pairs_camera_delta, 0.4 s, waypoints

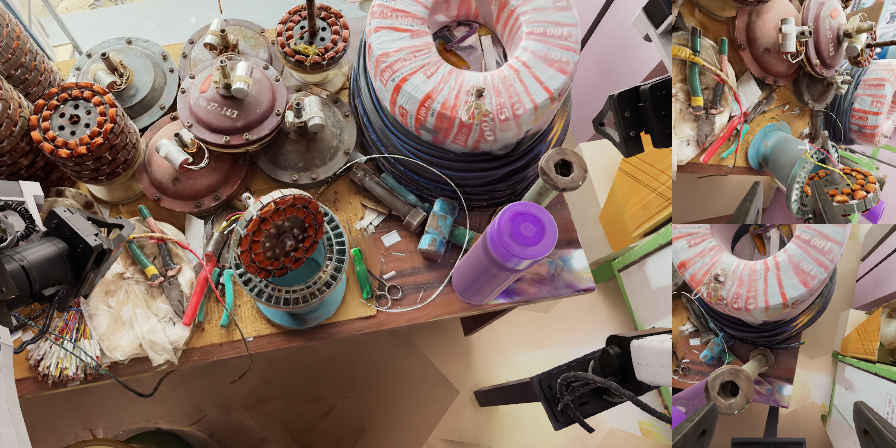R 344 -129 638, -15 -10 98, 93 -34 11, 94. L -257 17 661, 38 -26 89, 54 -71 -44, 34. Camera 870, 0 -33 -94

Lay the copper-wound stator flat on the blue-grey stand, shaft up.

L: position x=+92 y=-51 z=+74 rotation rx=-7.8 ry=+31.9 rz=-8.3 grip=-4
